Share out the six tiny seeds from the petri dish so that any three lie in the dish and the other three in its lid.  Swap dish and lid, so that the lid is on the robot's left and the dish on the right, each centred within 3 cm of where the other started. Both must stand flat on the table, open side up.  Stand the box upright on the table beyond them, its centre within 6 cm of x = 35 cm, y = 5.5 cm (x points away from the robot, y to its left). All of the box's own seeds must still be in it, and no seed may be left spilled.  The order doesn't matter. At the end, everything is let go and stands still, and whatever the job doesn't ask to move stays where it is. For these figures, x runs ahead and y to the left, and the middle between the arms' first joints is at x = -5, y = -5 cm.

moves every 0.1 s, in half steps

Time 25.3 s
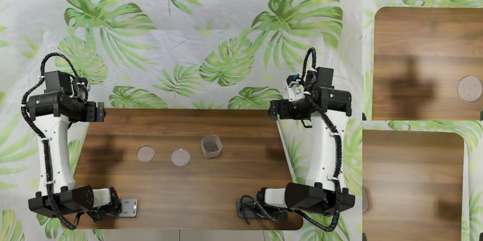C558 R596656361497588548600502503094 L419655357498587549600500502094

L511516499496502501495
L520532495491506502495
L546570491482512503484
L564594488478514504487
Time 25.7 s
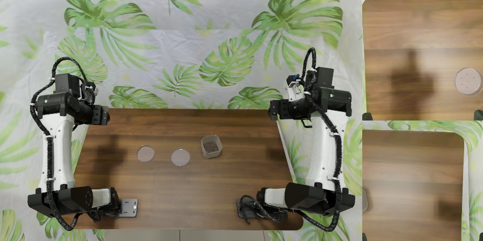C558 R596656361497588548600502503094 L424663355502591541600500496080

L579612486477516506478
L579614486479516506485
L578614490481514507479
L579616492481512507486
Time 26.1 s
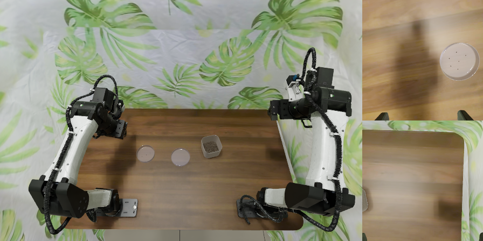C558 R596656361497588548600502503094 L439685351504597523598500481053

L578622496481510507479
L579634500477510508486
L568634501475510507479
L560628503476510505486
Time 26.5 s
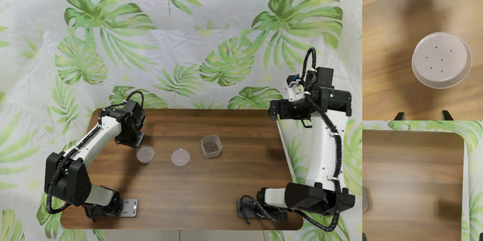C558 R596656361497588548600502503094 L452706348501600506595500470026

L540596505482508503487
L528568504487506500494
L515532504
L511516499
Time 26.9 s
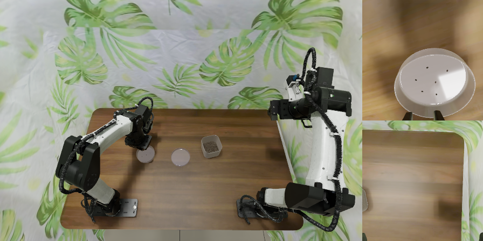C558 R596656361497588548600502503094 L456717350500600501594500467017

L507508492
L506508487
L504508485494500500500
L503508484494500500500
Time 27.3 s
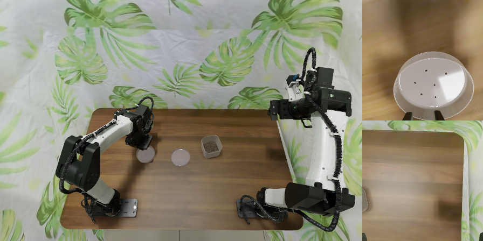C558 R596656361497588548600502503094 L456717350500600502594500466017

L502506486494500500500
L501504490
L500502494
L500502494
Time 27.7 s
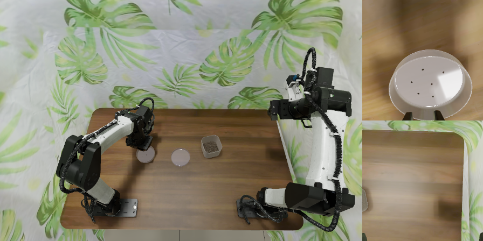C558 R596656361497588548600502503094 L457718350501600500594499466017

L497500495
L497500495
L497500495
L497500495
L497500495
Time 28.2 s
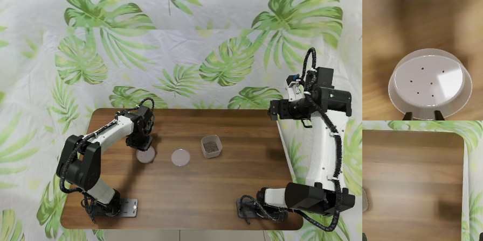C558 R596656361497588548600502503094 L457718349501600500594499467017

hold
hold
hold
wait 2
L504510499
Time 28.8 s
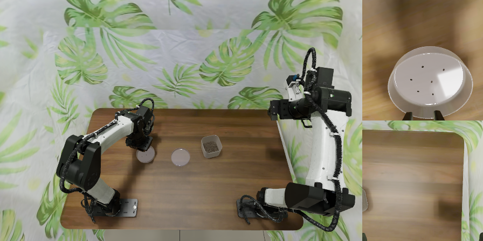C558 R596656361497588548600502503094 L456718349500600499594499467017

L509522498
L511528499
L515530506
L514522515507500498500
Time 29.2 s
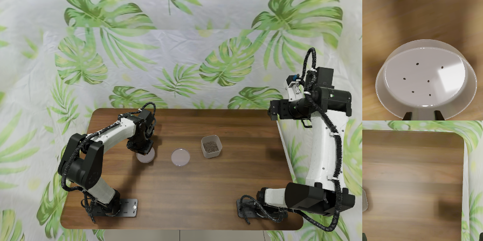C558 R596656361497588548600502503094 L457722346499600495594500466017

L515514519509500496500
L513508520509500496500
L509504519509498496500
L507502519507498498500
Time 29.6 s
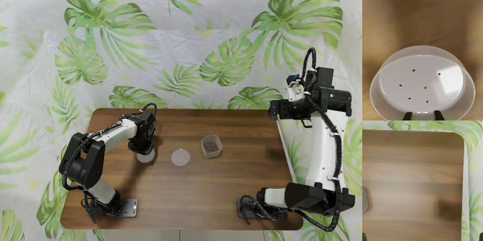C558 R596656361497588548600502503094 L458723346499600496594500466017

L508502517507500498500
L508502517507500498500
L506500514507500498500
L505500512
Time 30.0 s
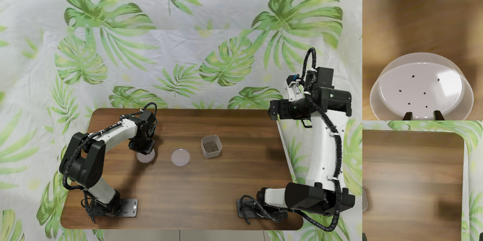C558 R596656361497588548600502503094 L458723348500600498594499467017

L502500507
hold
hold
hold
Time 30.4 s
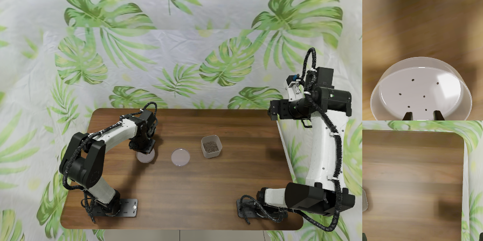C558 R596656361497588548600502503094 L459723348501600500594499467017

hold
L498510499
L498520499
L498528499
L499532498
L500526500
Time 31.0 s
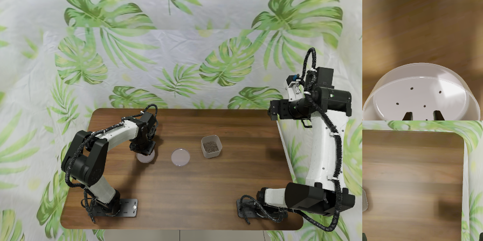C558 R596656361497588548600502503094 L459727348500600498594499467017

L501520502
L503516505
L501514502
L500512500
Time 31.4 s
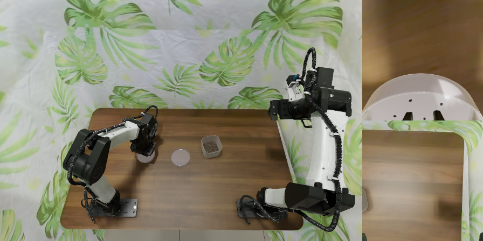C558 R596656361497588548600502503094 L459730348500600499594499466017

L498508499
L497508495
L497508495
L497508495
L497508495
L497506495
L497508495
L497508495498500501483
L497508495498500501483
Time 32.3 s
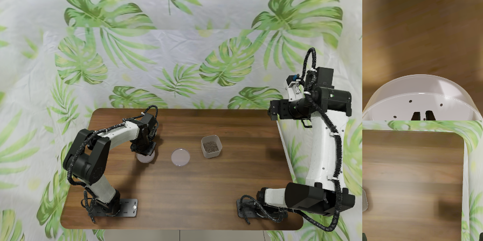C558 R596656361497588548600502503094 L459730349500600500594499467003

L497508495498500501495
L498508493
L498506493
L498506493
L498490493
L498472493
L497460495
L499448498
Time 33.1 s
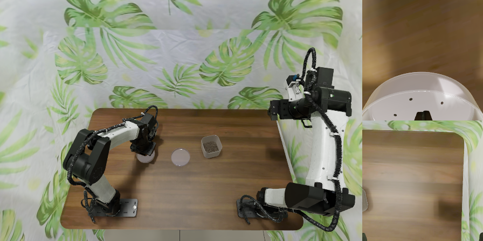C558 R596656361497588548600502503094 L458729348500600498594500467001

L500450500
L504452509
L504458509505500497500
L504460509507500498500
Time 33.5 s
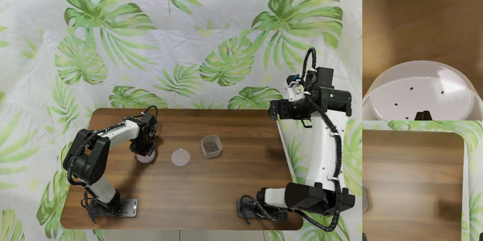C558 R596656361497588548600502503094 L458728347499600495594500467001

L505460512507500496500
L506460514507500496500
L507466512507500496500
L502480507
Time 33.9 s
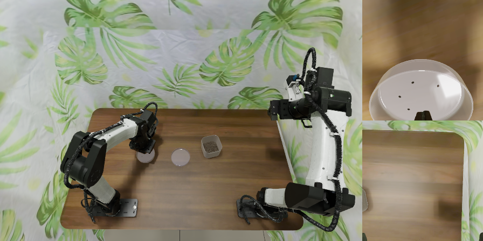C558 R596656361497588548600502503094 L459724349500600499594500467001

L499494498
L497500497
hold
hold
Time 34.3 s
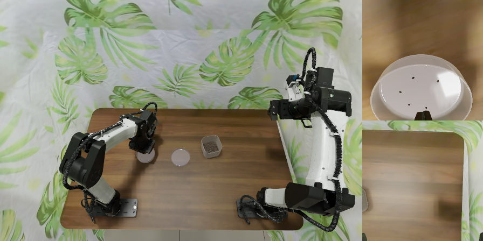C558 R596656361497588548600502503094 L459723348500600499594500467001

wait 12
L510484501
L519466499
L560454495
L599452481
L636470469495496503500
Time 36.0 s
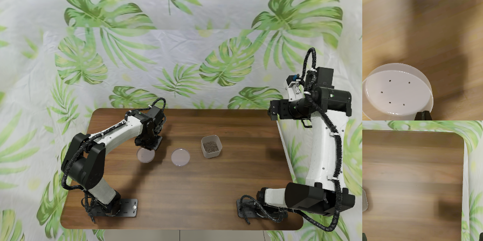C558 R596656361497588548600502503094 L471715350503600504592499462001

L646494464490492505500
L642530462487486509500
L635546465486484511500
L587570473489482509500
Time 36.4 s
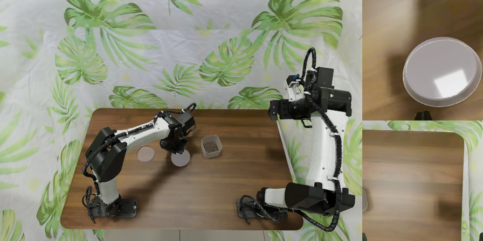C558 R596656361497588548600502503094 L497716345503600502592498460001

L542588483491484508500
L505584489494486507500
L493574496496488507500
L491556495496492505500
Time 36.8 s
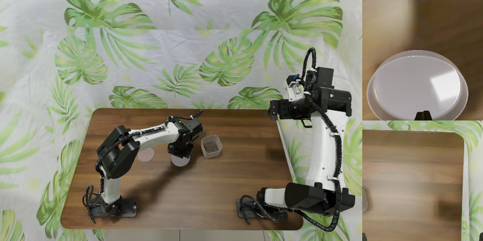C558 R596656361497588548600502503094 L501724344502600500593498464001

L491544495496494505500
L490538493496494507500
L486536492496494507500
L484536489495496509500
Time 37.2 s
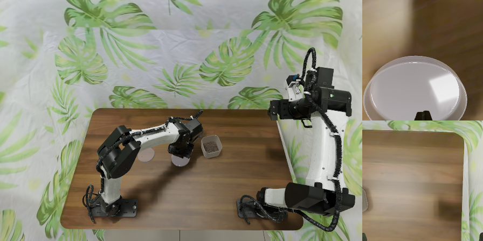C558 R596656361497588548600502503094 L502725345503600501593497464001

L484536489493496508500
L486530490493496508500
L489518495496498505500
L495506496
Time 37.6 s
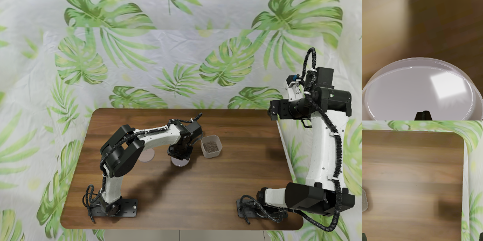C558 R596656361497588548600502503094 L500729343500600499594499466001

hold
hold
hold
L500498500500500500517
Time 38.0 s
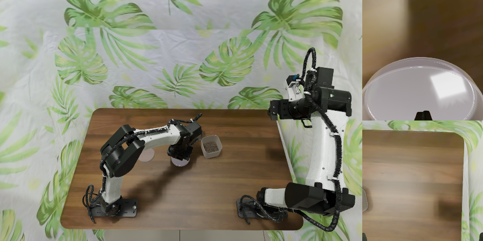C558 R596656361497588548600502503094 L500729343500600499594499466002

L500498500500500500517
L500498500500500500512
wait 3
L498482501
L496466501
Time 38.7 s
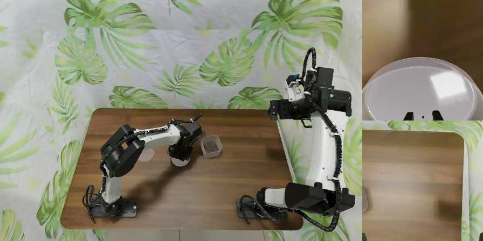C558 R596656361497588548600502503094 L500729343500600498594500466016

L470438502
L445412503
L406406508
L372420502
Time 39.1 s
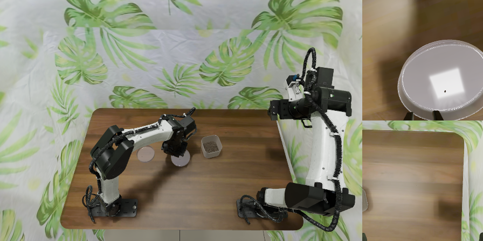C558 R596656361497588548600502503094 L492720345501600500595499469016

L346454492
L340482484496508505500
L360500488497512503500
L376508491500514500500
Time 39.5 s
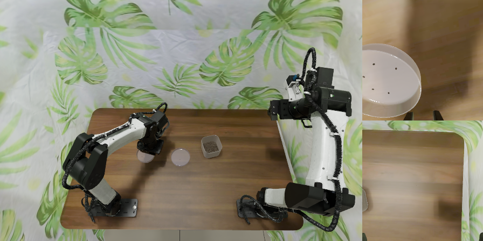C558 R596656361497588548600502503094 L466719344499600497596500473016

L420516497502516499500
L455520504507516498500
L488510511509516496500
L500500513509512496500
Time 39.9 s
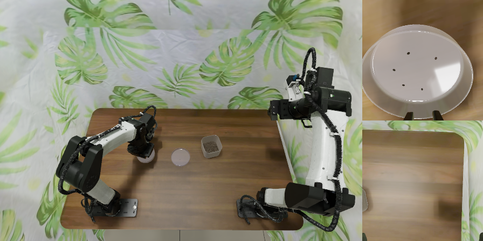C558 R596656361497588548600502503094 L458723342499600495595499470016

L504492514509510496500
L503490511507506496500
L502490509507506498500
L500490506507506498500
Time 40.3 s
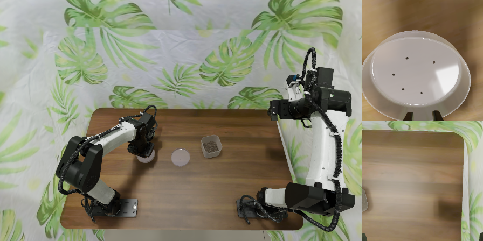C558 R596656361497588548600502503094 L458723343500600496595499468016

L500490506507504498500
L500492506
L499496504
hold
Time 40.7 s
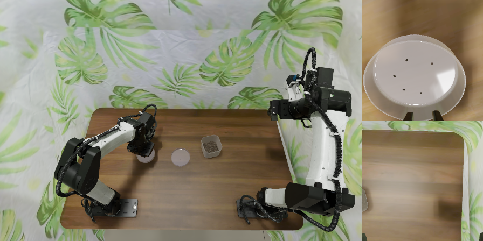C558 R596656361497588548600502503094 L459721344501600499594499466016

hold
hold
L496512499
L498524501
L498534501
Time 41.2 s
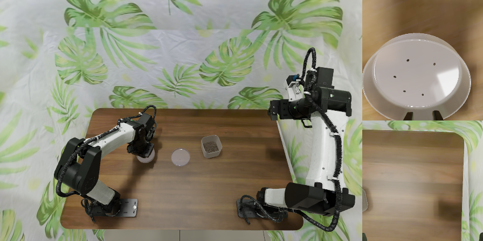C558 R596656361497588548600502503094 L458723343501600499594499466016

L501540504
L501538504
L501536504
L501532504
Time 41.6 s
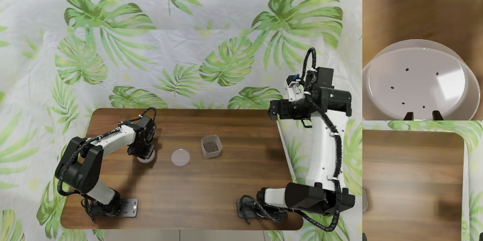C558 R596656361497588548600502503094 L458727344501600501594499466016

L501530502
L500524500
L499520498
L499516498495500503500
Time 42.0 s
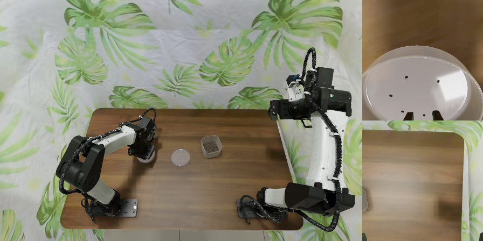C558 R596656361497588548600502503094 L458728344502600501594499466016

L499516496493500502500
L499516496493500502500
L499516496493500502500
L499512498
L500506500
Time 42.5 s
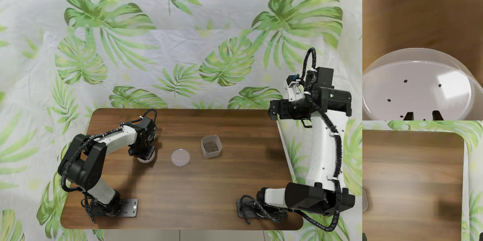C558 R596656361497588548600502503094 L458730344501600500594499466016

L500504500
L500504500498500501484
L500504500498500501484
L501504498498500499495
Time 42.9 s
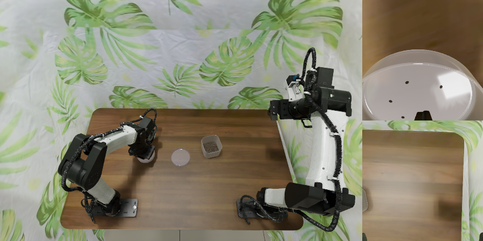C558 R596656361497588548600502503094 L458730344501600500594499466001

L501504498
L501504498
L501504496
L501488496
L501472496
L501460498
L501450498
L504454501
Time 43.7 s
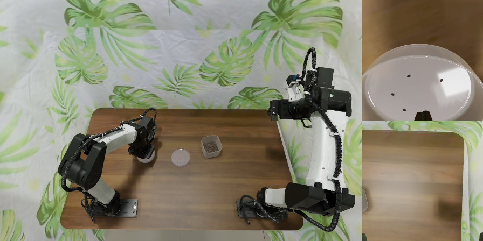C558 R596656361497588548600502503094 L457728344500600498594500466001

L504460501
L504466499
L504468501
L505468504
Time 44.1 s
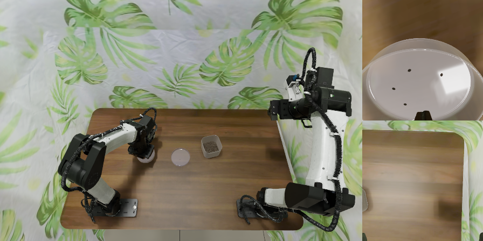C558 R596656361497588548600502503094 L457727343499600497594500466001

L507468506505500497500
L507472506
L505482504
L501494496
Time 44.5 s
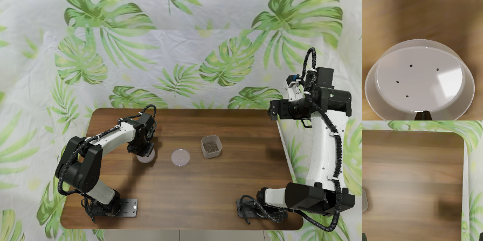C558 R596656361497588548600502503094 L458723344500600499594500466001

L499500496
hold
hold
hold
L508484502
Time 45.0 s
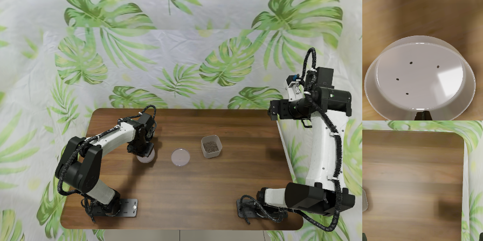C558 R596656361497588548600502503094 L457723344500600498594500466001

L516466503
L560454507
L602450509
L638470507
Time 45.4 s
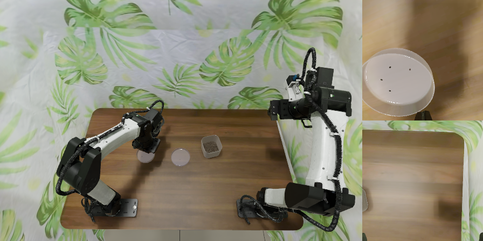C558 R596656361497588548600502503094 L469714347503600503593499463001

L646500505493492504500
L643534502488488507500
L641550504490486507500
L596572501492486506500
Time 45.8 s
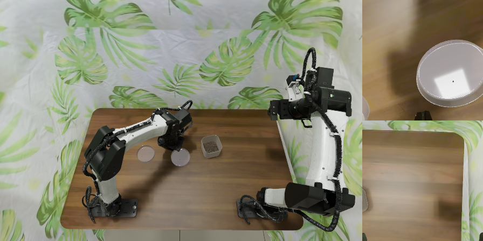C558 R596656361497588548600502503094 L494716348502600501592499462001

L552592499494488505500
L513588498494490505500
L503578503497492503500
L502562501497494503500
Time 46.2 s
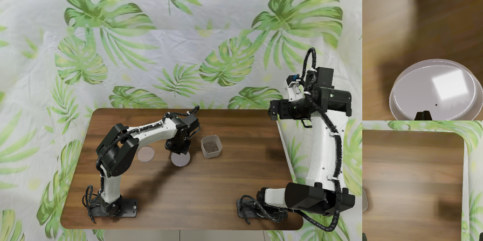C558 R596656361497588548600502503094 L498723348501600500593499464001

L500550500497494503500
L499542498497496503500
L495542494495496503500
L495542494494498505500
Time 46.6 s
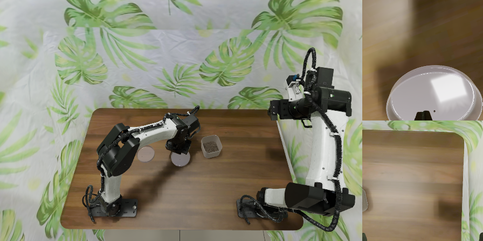C558 R596656361497588548600502503094 L499724349502600501594499465001

L493542494494496505500
L495534494494498505500
L497522495
L500506500
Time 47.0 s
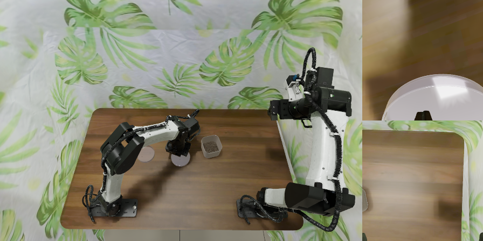C558 R596656361497588548600502503094 L498729348499600499594500466001

hold
hold
hold
hold
L498500499500500500517
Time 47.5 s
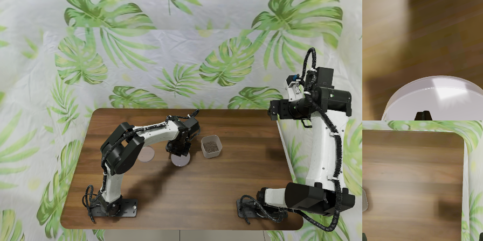C558 R596656361497588548600502503094 L498729348500600499594500466002

L498500499500500500517
L498500499500500500512
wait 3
L498484499
L498468501
L474442505
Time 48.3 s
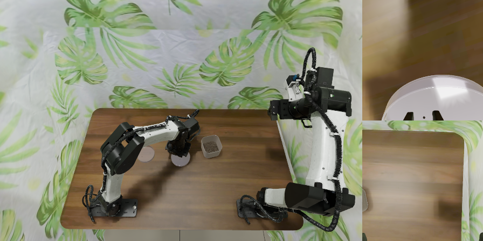C558 R596656361497588548600502503094 L497729348499600498594501466016

L452414509
L412408516
L384412518504504495500
L361442511502506499500
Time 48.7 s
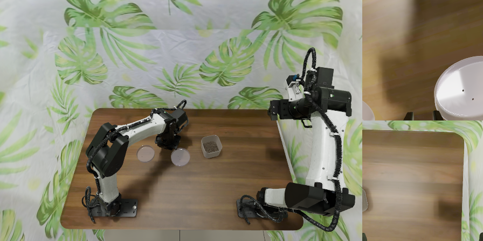C558 R596656361497588548600502503094 L484719352501600500596499471016

L351470502498510501500
L369494499497512503500
L385504502500516500500
L429510502502516499500
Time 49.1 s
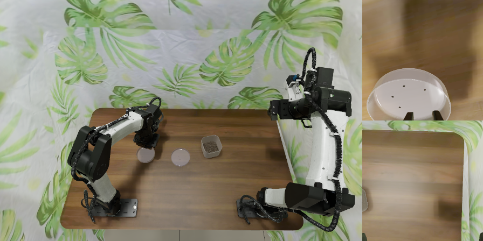C558 R596656361497588548600502503094 L461721352498600495596500473016

L462512508507516496500
L494500513510514495500
L504492514512512495500
L509486513509510496500
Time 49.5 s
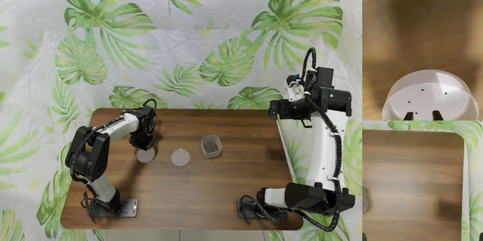C558 R596656361497588548600502503094 L458724352499600495595500469016

L505484510509508496500
L504484507507506498500
L504484507507506498500
L505484506507504498500
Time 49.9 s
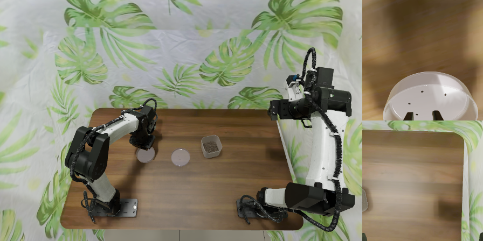C558 R596656361497588548600502503094 L458723353499600497595499467016

L503486505507504498500
L501492504
hold
hold
